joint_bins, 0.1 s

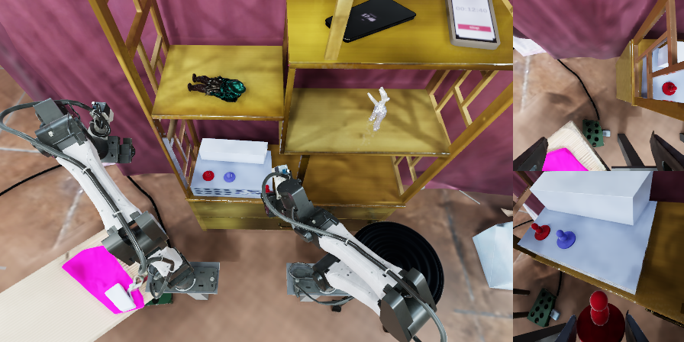R joints 39 51 29 -17 3 23, 234 -44 135, 64 45 -63, 35 -89 -28, 40. L joints 40 89 111 -89 19 37, 275 381 311, 49 -1 -87, -1 -100 0, 92. Camera -163 -16 983, 49 1 -87, 2 -100 -1

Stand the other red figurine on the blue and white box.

128 137 129 141 130 124 103 128 128 128 128 128 128 255
